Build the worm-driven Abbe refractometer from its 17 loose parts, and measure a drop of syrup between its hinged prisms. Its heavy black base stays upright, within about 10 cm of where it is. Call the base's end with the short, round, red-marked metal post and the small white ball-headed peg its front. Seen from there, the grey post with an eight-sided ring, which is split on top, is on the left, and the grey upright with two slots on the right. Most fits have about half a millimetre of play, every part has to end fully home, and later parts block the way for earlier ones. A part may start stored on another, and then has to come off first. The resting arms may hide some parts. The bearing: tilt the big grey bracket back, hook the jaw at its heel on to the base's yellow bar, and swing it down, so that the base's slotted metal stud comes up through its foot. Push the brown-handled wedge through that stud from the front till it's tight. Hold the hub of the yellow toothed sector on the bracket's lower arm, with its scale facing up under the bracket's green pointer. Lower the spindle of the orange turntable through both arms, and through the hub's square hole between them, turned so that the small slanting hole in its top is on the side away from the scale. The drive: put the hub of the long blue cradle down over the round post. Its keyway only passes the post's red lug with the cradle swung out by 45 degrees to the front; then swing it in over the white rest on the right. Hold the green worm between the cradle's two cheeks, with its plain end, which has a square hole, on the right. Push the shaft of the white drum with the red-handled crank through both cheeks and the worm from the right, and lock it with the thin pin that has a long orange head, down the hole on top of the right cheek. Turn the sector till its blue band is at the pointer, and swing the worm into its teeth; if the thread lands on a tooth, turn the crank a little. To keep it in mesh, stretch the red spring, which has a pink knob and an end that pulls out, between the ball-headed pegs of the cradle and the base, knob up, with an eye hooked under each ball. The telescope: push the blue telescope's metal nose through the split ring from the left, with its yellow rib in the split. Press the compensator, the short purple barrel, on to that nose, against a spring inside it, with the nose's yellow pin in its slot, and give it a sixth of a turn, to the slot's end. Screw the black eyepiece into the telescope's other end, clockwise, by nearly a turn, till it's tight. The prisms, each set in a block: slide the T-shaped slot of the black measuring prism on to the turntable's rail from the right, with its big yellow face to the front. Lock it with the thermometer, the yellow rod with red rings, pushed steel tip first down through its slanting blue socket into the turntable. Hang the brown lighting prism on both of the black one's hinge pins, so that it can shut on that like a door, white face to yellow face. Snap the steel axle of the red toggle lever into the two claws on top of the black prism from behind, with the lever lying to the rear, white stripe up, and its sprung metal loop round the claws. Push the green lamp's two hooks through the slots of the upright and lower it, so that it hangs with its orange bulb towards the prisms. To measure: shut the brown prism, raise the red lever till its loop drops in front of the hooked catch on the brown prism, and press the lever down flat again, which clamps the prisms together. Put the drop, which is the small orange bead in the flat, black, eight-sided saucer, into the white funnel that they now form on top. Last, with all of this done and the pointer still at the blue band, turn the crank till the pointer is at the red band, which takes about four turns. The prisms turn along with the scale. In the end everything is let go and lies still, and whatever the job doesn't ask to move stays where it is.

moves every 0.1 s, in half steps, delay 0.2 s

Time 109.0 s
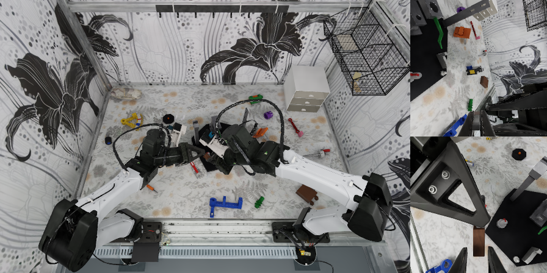C559 R505678336439573532551505586025 L497682343589534529540411480005

R515522490493498490500
R510524490493496490500
R509522491493496492500
R507522492493496492500
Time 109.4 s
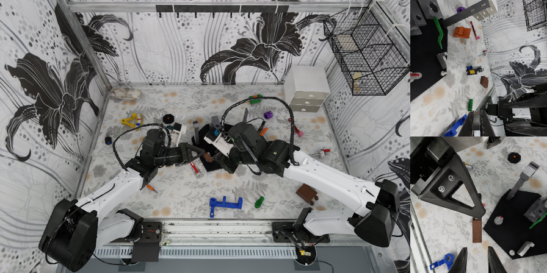C559 R507675336439573532552505585025 L497682343589534529541411480005

R507520492493496492500
R507520492493496492500
R507520492493496492500
R506520494494496494500
R506518494494496494500
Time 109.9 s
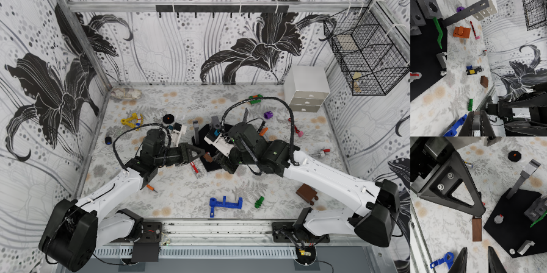C559 R507676336440573532552505585025 L497682343590534529540411480005

R503518494494496494500
R503518494494496494500
R503518494494496494500
R503518494494496494500
R502518492494496494500
R502518492494496494500
R503518494494496494500
R503516494497496495500
R503516494497496495500
R503516494497496495500
R502516495497496495500
R503516494495496496500
R502516495495498496500
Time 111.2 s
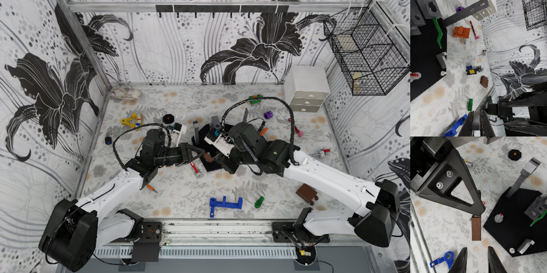C559 R508676336440574532552505586025 L497682343590534529540411480005

R502516495495498496500
R503516496495498496500
R504516495495498496500
R509506484504500482500
R515496474512504468500
R517502468530508454500
R519514472544514442500
